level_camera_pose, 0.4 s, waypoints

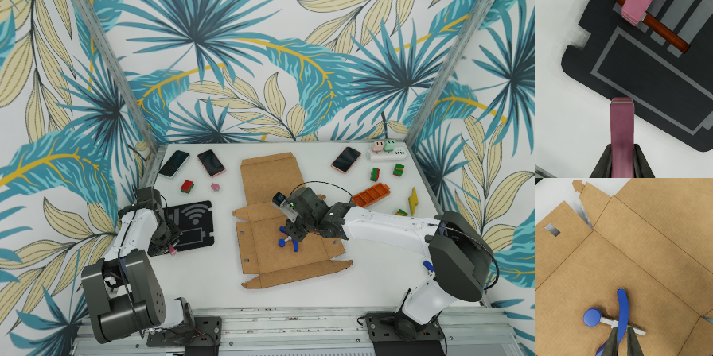R 59 752 416, -39 81 44, 63 -11 77, 6. L -326 783 352, -9 99 10, 71 -1 70, 17. Camera 859, -1 78 62, 100 2 0
R515688354461581544563489577006 L418696338491599510571499570017

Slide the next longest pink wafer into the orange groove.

R473693363444570544536473589006 L385692360494596528598500520002
